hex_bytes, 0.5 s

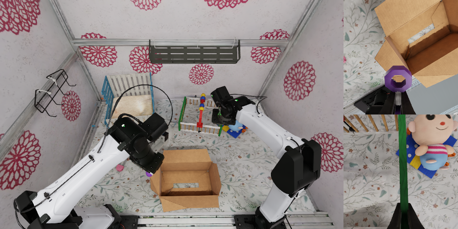R 239 622 475, 15 88 46, 98 -6 -21, 9. L -76 565 218, 15 99 2, 85 -12 -52, 9. Camera 803, -1 77 64, 100 1 0

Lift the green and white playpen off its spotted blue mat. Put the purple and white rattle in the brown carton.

67C6B4A048CE8026D8FFF8E092DAA17986DDB70FFF
